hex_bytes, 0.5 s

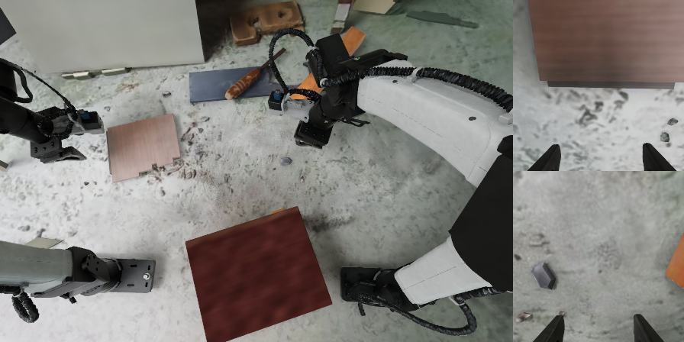R 108 533 245, -23 97 6, 35 2 94, 54. L -443 535 217, 11 99 4, 27 1 -96, 65. Camera 597, -1 96 27, 100 1 0

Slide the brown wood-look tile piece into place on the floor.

84A6BC8589788E74107D07FE7FF80280A8027FE4E6
